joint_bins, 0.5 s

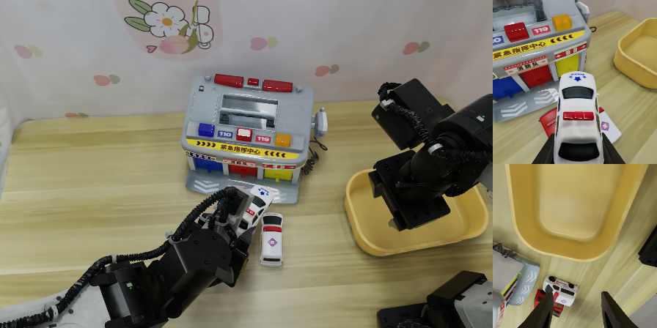R joints 24 66 59 -77 -2 101, 167 -231 158, 7 7 -100, -97 -22 -9, 46. L joints -70 74 30 8 -23 -17, 181 2 126, 62 -58 -53, -67 -74 2, 38. Camera -47 25 752, 48 -7 -88, -14 -99 0

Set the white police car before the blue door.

48 83 95 123 126 77 124 117 126 127 95 85 73 0
